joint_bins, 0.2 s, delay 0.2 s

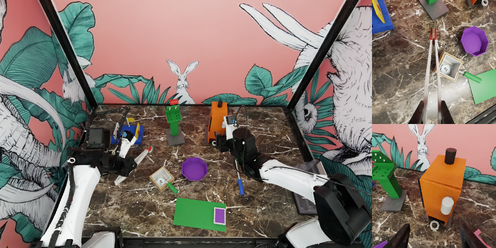R joints 31 86 47 17 15 6, 404 -104 195, 90 24 -37, 26 -96 0, 65. L joints 4 63 56 -58 23 18, 250 255 191, 41 -36 -84, -38 -90 20, 20. Camera -129 65 887, 64 -1 -77, 0 -100 2

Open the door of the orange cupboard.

128 128 128 128 128 128 176 122 122 119 133 130 124 23
